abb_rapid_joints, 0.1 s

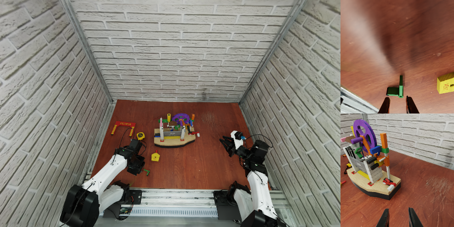R joints -23 45 24 -5 -60 -23, 266 -257 209, 75 63 -22, 64 -77 0, 25. L joints -19 62 33 -56 12 -86, 143 218 54, 2 -23 -97, 92 -38 11, 21. Camera -107 56 915, 62 -1 -79, 1 -100 2
T_ROB_R: MoveAbsJ [-22.7,44.7,23.9,-4.6,-60.4,-22.7], vmax, fine, tool0;
T_ROB_R: g_MoveTo 25.0;
T_ROB_L: MoveAbsJ [-18.5,61.8,33.5,-55.8,12.0,-86.4], vmax, fine, tool0;
T_ROB_L: g_MoveTo 20.8;

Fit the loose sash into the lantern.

T_ROB_R: g_MoveTo 25.2;
T_ROB_L: MoveAbsJ [-20.7,62.1,31.1,-51.3,10.7,-89.5], vmax, fine, tool0;
T_ROB_L: g_MoveTo 20.4;
